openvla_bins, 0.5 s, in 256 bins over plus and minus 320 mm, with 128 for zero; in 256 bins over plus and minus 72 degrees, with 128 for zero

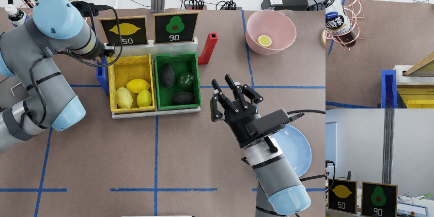R 155 -69 549, -37 -86 34, 93 -35 13, 36. L -213 -174 698, -4 -1 100, 100 -8 4, 31. Camera 786, 2 -33 -95

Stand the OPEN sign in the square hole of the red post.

124 128 128 128 128 128 107 128 127 126 129 128 128 0
